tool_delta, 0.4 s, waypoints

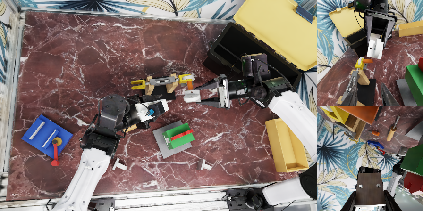R 249 664 208, -92 37 -10, 27 44 -86, 40. L 123 662 177, 86 25 44, 38 28 -88, 35. Camera 857, 17 96 24, 98 -17 0

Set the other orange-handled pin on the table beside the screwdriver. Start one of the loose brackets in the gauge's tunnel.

R499500500500500501460 L514507520495514522499
